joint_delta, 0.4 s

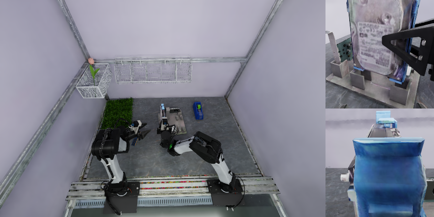R joints 57 127 64 62 53 3, 397 55 132, 100 7 -1, 7 -100 -3, 24. L joints 2 110 27 75 62 6, 355 170 111, 50 -87 -6, -87 -50 1, 59. Camera -110 73 889, 63 -2 -77, -3 -100 0

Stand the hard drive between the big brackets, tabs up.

R500520484521496504476 L500500500500500500501
